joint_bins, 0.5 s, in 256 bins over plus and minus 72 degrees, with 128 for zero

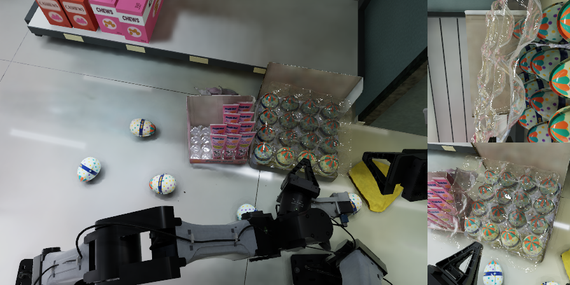R joints -48 54 73 -91 -45 -43, 180 -331 295, 67 31 -67, 16 -95 -28, 92. L joints -82 133 88 26 -58 73, 219 -234 142, 91 -38 -17, -17 4 -99, 7. Camera 0 -4 785, 39 -4 -92, -2 -100 3

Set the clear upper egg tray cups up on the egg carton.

128 128 128 128 128 128 255 135 135 125 149 140 118 3
